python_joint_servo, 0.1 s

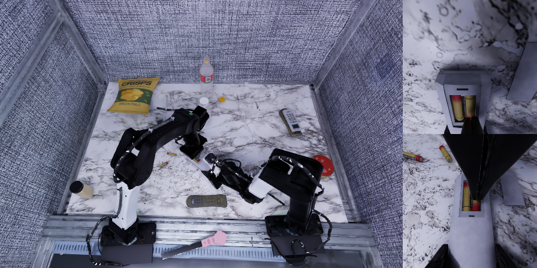R joints 54 108 22 56 6 4, 243 -3 15, 59 63 -50, 73 -68 0, 44. L joints -37 122 92 -61 13 -82, 293 38 41, -16 -16 -97, 71 -70 -1, 0. Camera -100 20 882, 51 0 -86, -5 -100 -3
right.servo_j([0.938, 1.888, 0.383, 0.971, 0.098, 0.077])
right.gripper.move(0.044)
left.servo_j([-0.648, 2.138, 1.607, -1.063, 0.218, -1.432])
left.gripper.move(0.000)

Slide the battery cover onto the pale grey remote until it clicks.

right.gripper.move(0.020)
left.servo_j([-0.627, 2.244, 1.875, -1.197, 0.069, -1.419])
